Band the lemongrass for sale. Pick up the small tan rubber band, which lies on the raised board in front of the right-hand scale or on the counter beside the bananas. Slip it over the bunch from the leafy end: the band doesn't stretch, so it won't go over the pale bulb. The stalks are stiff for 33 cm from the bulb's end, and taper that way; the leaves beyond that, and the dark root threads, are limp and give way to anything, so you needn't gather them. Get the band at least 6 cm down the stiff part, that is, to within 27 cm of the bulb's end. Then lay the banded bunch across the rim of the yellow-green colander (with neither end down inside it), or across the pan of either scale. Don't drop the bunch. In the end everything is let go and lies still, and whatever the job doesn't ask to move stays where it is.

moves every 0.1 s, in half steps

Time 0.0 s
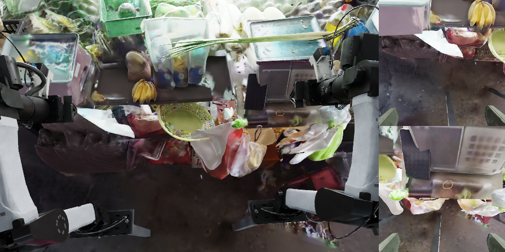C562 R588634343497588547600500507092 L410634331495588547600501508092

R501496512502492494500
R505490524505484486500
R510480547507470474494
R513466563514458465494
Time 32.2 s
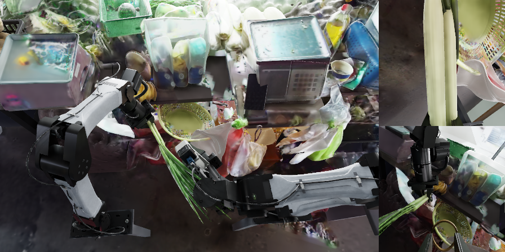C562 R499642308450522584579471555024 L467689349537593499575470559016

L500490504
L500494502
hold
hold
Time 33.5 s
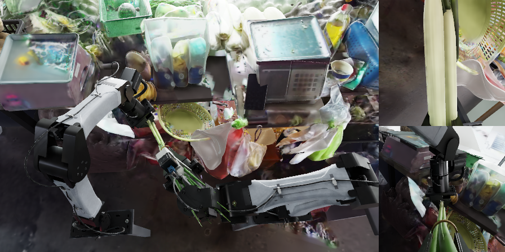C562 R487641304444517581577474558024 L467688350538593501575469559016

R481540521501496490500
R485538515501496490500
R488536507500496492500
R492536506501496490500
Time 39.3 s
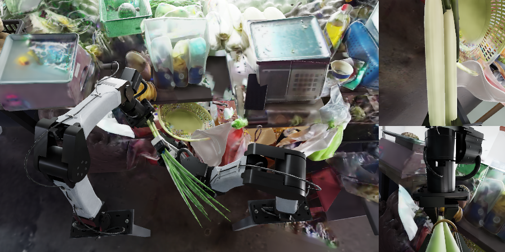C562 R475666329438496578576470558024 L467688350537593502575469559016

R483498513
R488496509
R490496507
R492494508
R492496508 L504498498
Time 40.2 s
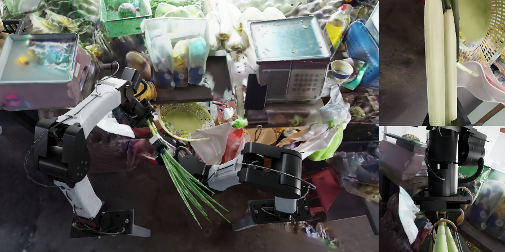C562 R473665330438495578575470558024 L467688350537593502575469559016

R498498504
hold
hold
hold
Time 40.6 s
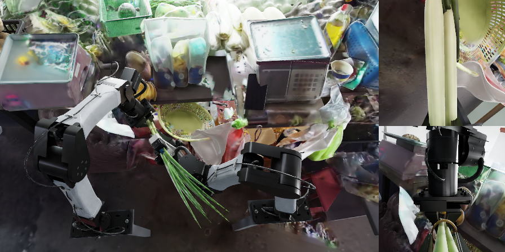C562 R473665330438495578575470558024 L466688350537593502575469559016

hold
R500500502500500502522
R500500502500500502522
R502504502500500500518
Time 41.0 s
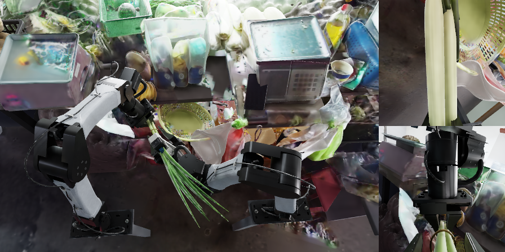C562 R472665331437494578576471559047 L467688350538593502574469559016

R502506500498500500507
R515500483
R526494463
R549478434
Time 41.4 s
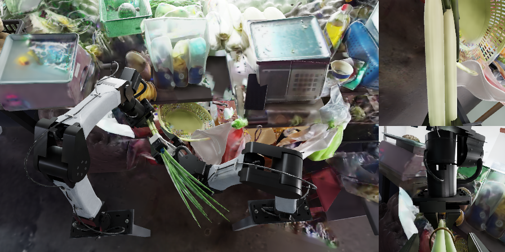C562 R474665329438495578575470558051 L467688350538593501574469559016

R569460409
R579432412 L504502498504510502490
R582412428502504504500 L508504496510520504490
R576412458502504506500 L520506491520536507490
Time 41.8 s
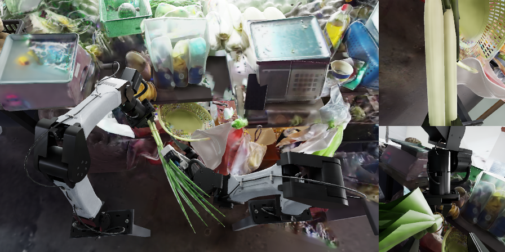C562 R483657318437496578575470559051 L468688349539592501576468557016

R565424473 L531508486527550511490
R553438489502504506500 L531514482535564516490
R546436494501506512500 L521528477539574522490
R542440506501510518500 L515544473541582528490
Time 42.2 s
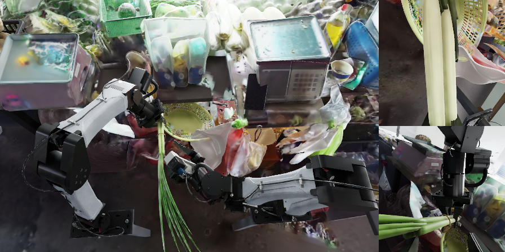C562 R487654312432502573567463564053 L478683348544590506583457537016

R543436516499516524500 L512552469544590534490
R549432526499524526500 L507560470548594538490
R554424537498530530500 L501566474552598543490
R554422539498532530500 L499570482552598545490
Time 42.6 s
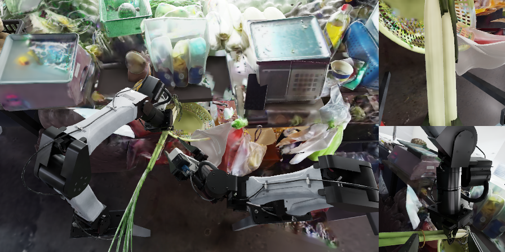C562 R490649314435498576572466561053 L485687344540591509591462486016

R526460509499514516500 L510552497548584532490
R510482501500504508500 L514550505545578528490
R500492494 L512556503541574528490
R496496492 L511564511539574528490
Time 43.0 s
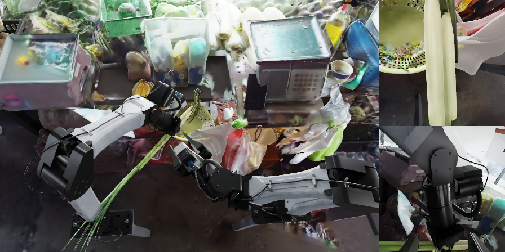C562 R493646315440495580577470556053 L492689345539590518579477443016

R496498494 L509576514537574528490
R496498496 L507590524535574530490
R496500496 L504598530535574530490
R496500496 L504604540535574530490
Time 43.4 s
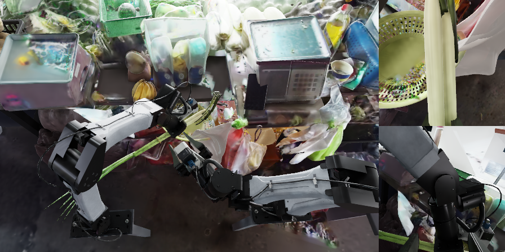C562 R493645315440495580577470556053 L496695350540589522558494419016

R496502496 L502606548537574528490
R496502496 L515610559537574526490
R496502496 L533610570537574524490
R496502498 L547602566531556520490
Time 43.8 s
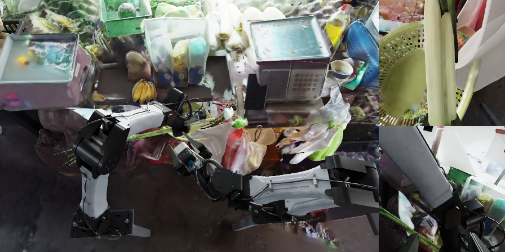C562 R493645315439495579577470557053 L501710358541589522524513404016

L557596553523542515490
L552580535513524513490
L551568523507514510490
L531554514506506508490
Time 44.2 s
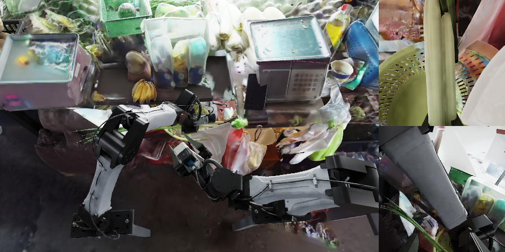C562 R493645315439494579576470557053 L512721365542588522506522403016

L515544513504502508490
L499538510504498508490
L496536510503498510490
L492536506501498510490
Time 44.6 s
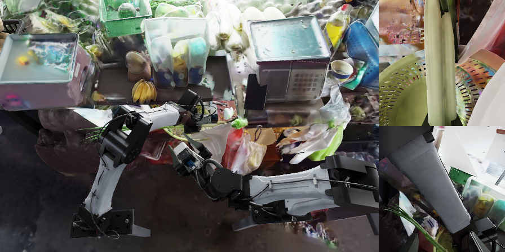C562 R493645315439494579576470557053 L514721366543587523505523403016

L492536504502498508490
L492536502502498508490
L490536501501498510490
L490534499500498508490
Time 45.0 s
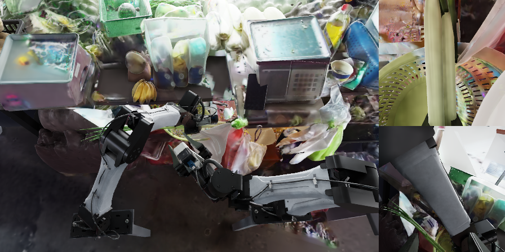C562 R493645315439494579576470557053 L514723366541588524506523403016

L494520500
L496508502
L496508500
L496508500
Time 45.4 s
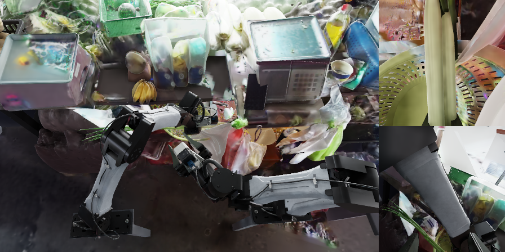C562 R493645315439495579576470557053 L513725366540588524505524403016

L496506498
L496506498
L496506498
L498504498
L498504498
L498504498
L498504498
L498504498
L498504498
L498504498
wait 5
L498500498500500502515
L498500498500500502515
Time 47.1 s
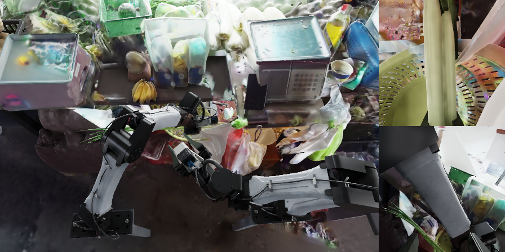C562 R493646315439495579576470557053 L513725367540589524505524403018

L496496498500500502532
L500486498500502498521
L494464494500502496509
L485444487
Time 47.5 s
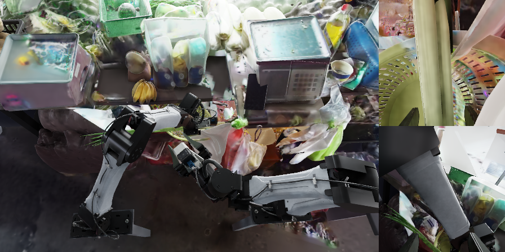C562 R493646315439495579576470557053 L511728365536590522505522403049

L473404481
L473356485506502492500
L474326495511500487500
L474322501513500485500
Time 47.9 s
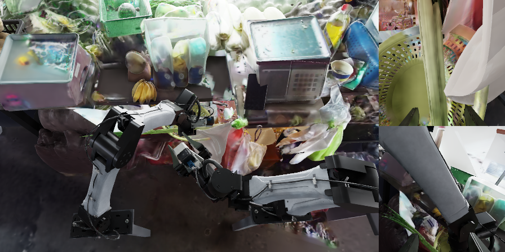C562 R493646315439495579576470557053 L506714360534592520503520402049

L476352499511500487500
L480378495507500488500
L486404493504502490500
L494414500507500488500
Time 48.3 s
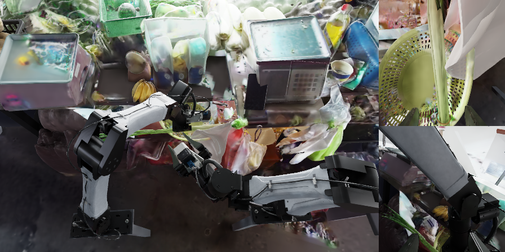C562 R493646315439495579576470557053 L501702358533592520503520402049

L501422510509500486500
L505426512511500485500
L507432514511500485500
L509432514511500485500
L507434514511500485500
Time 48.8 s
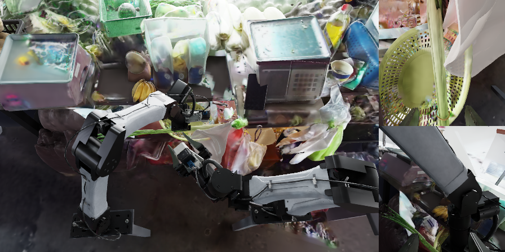C562 R493646315439495579576470557053 L501701357534592520503520402049

L507434514511500485500
L507442512509500486500
L508462508506500490500
L508484504
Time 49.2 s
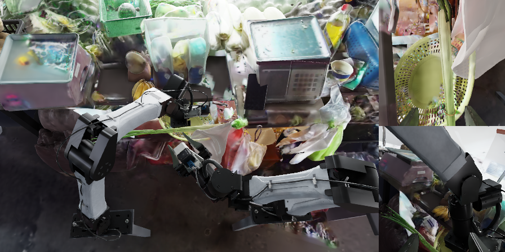C562 R493646315439495579576470557053 L502693359539589523505524403049

L504498502
hold
hold
hold
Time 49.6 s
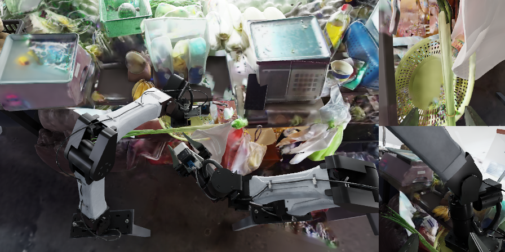C562 R493646315439495579576470557053 L502693359539589524505524403049

hold
hold
hold
hold
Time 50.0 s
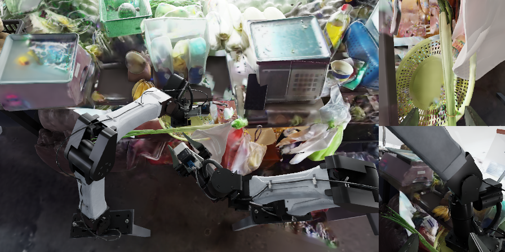C562 R493646315439495579576470557053 L502693359540589524505524403049

hold
hold
hold
hold
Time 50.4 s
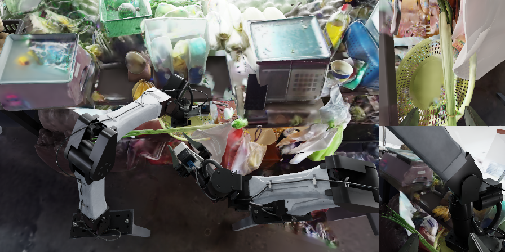C562 R493646315439495579576470557053 L502693359540589524505524403049

done
